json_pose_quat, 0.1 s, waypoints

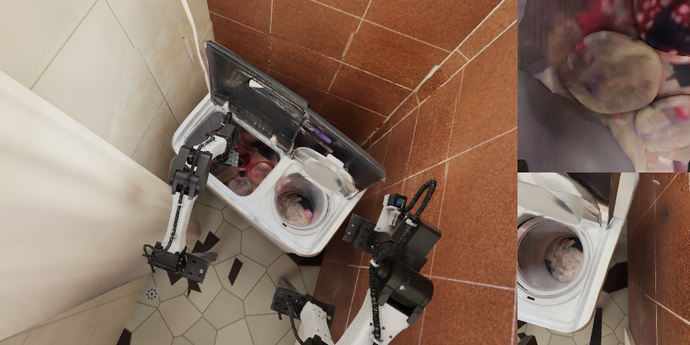R 274 -278 713, 49 -2 -87, -2 -100 2, 94. L 442 255 250, -3 15 -99, 23 -96 -15, 94. Camera 131 -22 1392, 27 9 -96, 32 -95 0
{"right": {"position": [0.274, -0.278, 0.713], "rotation": [0.011, 0.968, -0.005, 0.252], "gripper": 0.094}, "left": {"position": [0.442, 0.255, 0.250], "rotation": [0.074, -0.990, -0.117, 0.007], "gripper": 0.094}}

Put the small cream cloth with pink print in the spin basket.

{"left": {"position": [0.437, 0.255, 0.181], "rotation": [0.082, -0.989, -0.119, 0.012]}}
